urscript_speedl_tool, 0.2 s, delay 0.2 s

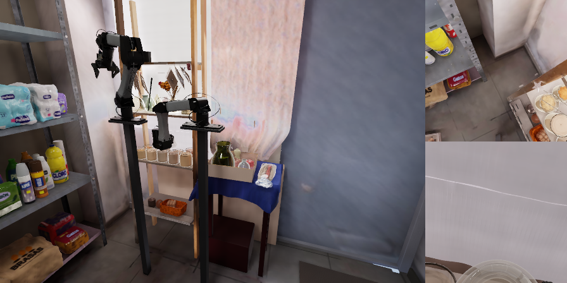R -315 440 1459, 24 5 97, 96 -18 -23, 59. L -658 11 1339, -44 80 42, 69 0 72, 92. Camera 260, 0 31 95, 100 0 0

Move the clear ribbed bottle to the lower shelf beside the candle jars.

speedl(in_tool([-0.012, 0.047, 0.151, -0.11, -0.13, 0.25]), a=5) # right
rq_move(111) # right
speedl(in_tool([0.000, 0.000, 0.000, 0.00, 0.00, 0.00]), a=5) # left
rq_move(0) # left
